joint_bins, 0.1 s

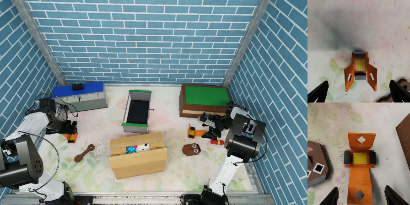R joints -25 113 77 -60 -38 -103, 348 -353 51, 17 58 -80, 97 -25 2, 68. L joints 17 91 64 -47 4 16, 326 389 84, 28 0 -96, 0 -100 0, 94. Camera -132 -48 875, 64 -2 -77, -1 -100 2

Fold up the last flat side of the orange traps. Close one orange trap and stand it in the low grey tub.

128 130 127 129 127 128 184 128 129 126 131 128 127 254
